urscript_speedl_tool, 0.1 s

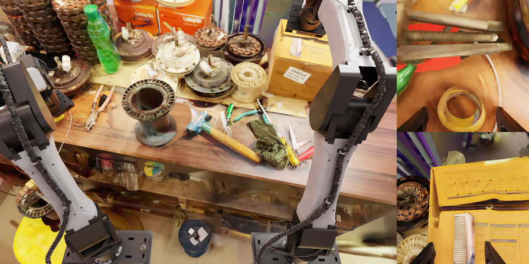R 302 452 655, 18 77 61, 96 1 -29, 55. L -464 671 504, -29 92 26, 65 0 76, 74. Camera 686, 0 84 55, 100 -1 0

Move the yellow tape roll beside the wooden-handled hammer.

speedl(in_tool([-0.003, -0.006, 0.002, 0.00, 0.00, 0.00]), a=5) # right
rq_move(102) # right
speedl(in_tool([-0.001, -0.006, 0.005, 0.00, 0.00, 0.00]), a=5) # left
rq_move(57) # left
